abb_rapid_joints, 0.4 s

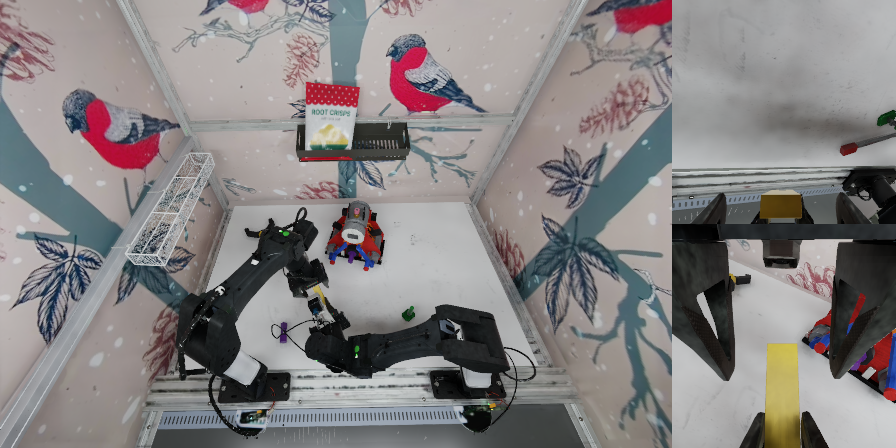R joints 85 107 58 15 64 15, 194 105 150, 93 27 -26, 34 -90 27, 20. L joints -28 89 77 -74 19 -46, 230 125 171, -10 -32 -94, 33 -90 27, 63. Camera -124 54 897, 64 1 -77, -1 -100 -2
T_ROB_R: MoveAbsJ [84.8,107.1,58.2,15.0,64.5,14.9], vmax, fine, tool0;
T_ROB_R: g_MoveTo 19.8;
T_ROB_L: MoveAbsJ [-28.4,88.6,76.9,-73.8,19.0,-46.4], vmax, fine, tool0;
T_ROB_L: g_MoveTo 62.9;

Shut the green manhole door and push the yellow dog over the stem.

T_ROB_R: g_MoveTo 7.8;
T_ROB_L: MoveAbsJ [-28.7,87.8,74.8,-71.1,18.6,-47.4], vmax, fine, tool0;
T_ROB_L: g_MoveTo 63.2;
